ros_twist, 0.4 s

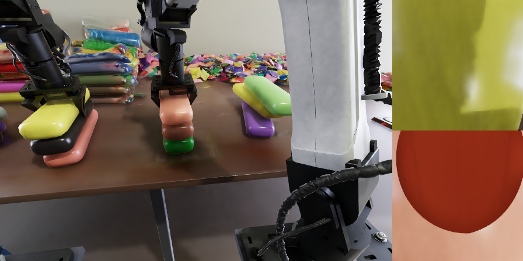R 359 -25 71, 20 1 -98, 6 -100 1, 69. L 336 254 77, 18 4 -98, 21 -98 0, 70. Camera -103 -40 265, 86 -8 -51, -10 -99 -1

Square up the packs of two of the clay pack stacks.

right_twist: {linear: {x: -0.002, y: 0.000, z: 0.001}, angular: {x: 0.00, y: 0.00, z: 0.00}}
right_gripper: {position: 0.063}
left_twist: {linear: {x: -0.002, y: 0.001, z: 0.000}, angular: {x: 0.01, y: 0.00, z: 0.00}}
left_gripper: {position: 0.064}
